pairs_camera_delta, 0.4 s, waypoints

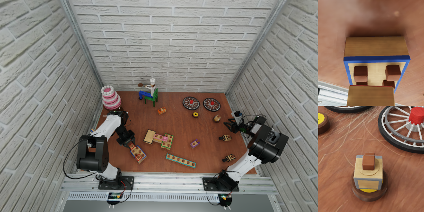R 501 115 951, -49 -26 83, 83 -44 35, 49. L -171 250 814, 31 80 51, 74 -54 39, 31. Camera 889, 1 -62 -79

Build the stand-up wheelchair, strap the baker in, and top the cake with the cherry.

R: position x=+0 y=+0 z=+0 grip=+1 | L: position x=+2 y=+14 z=-9 rotation rx=-3.8 ry=+0.1 rz=-0.9 grip=-31
